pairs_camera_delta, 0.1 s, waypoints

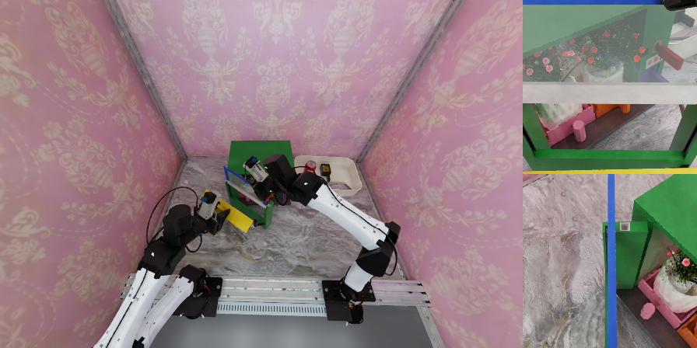R -31 41 688, -62 3 78, 60 -61 51, 4. L -143 127 667, 54 -35 77, 81 45 -37, 50. Camera 889, 0 -63 -78

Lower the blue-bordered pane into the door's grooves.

R: position x=+1 y=+2 z=+2 rotation rx=-0.3 ry=+0.3 rz=+0.0 grip=-4 | L: position x=+0 y=+0 z=-1 rotation rx=-0.2 ry=-0.3 rz=+0.2 grip=-12
